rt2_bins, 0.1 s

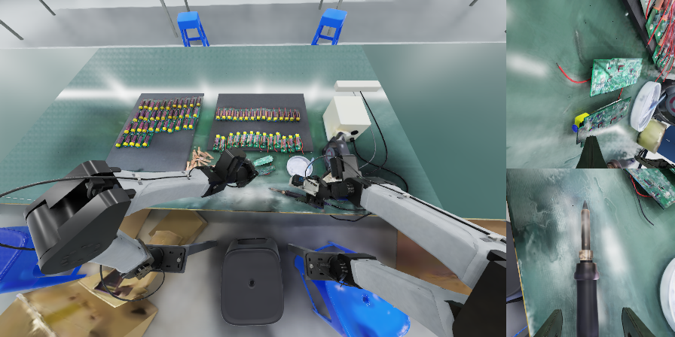R 242 -204 41, 15 56 -82, 97 -26 1, 51. L 326 -34 31, 36 -60 -71, 37 -61 70, 0. Camera 94 -43 591, 41 4 -91, 3 -100 -3

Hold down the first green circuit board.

0 128 128 126 128 128 128 110 128 128 126 129 129 128 255
